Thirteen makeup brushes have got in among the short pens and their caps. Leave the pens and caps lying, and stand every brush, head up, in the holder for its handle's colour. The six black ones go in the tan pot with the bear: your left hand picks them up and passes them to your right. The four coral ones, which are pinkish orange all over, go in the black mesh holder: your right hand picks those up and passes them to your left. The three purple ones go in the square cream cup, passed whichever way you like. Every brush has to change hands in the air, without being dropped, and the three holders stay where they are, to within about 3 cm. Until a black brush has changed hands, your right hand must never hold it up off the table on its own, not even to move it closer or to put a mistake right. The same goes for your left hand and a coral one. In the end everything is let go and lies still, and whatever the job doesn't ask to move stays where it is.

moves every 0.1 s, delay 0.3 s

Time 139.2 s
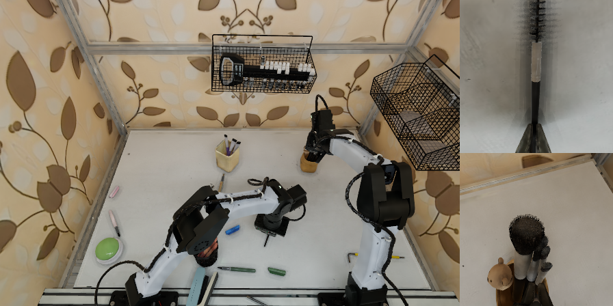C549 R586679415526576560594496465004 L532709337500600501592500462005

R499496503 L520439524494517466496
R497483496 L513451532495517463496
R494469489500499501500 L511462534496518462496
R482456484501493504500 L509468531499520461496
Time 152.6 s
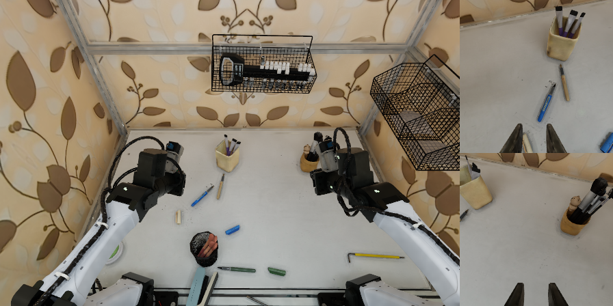C549 R564655364479564574596500527023 L459656364521565573596500472023

hold
hold
hold
hold
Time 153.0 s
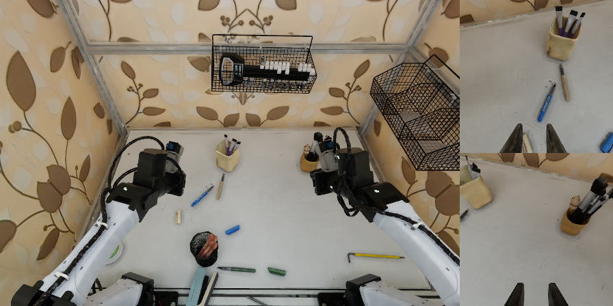C549 R564655364479564574596500527023 L459656364521565573596500472023

hold
hold
hold
hold
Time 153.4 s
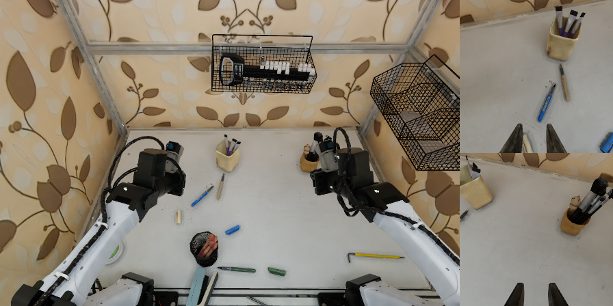C549 R564655364479564574596500527023 L459656364521565573596500472023

done
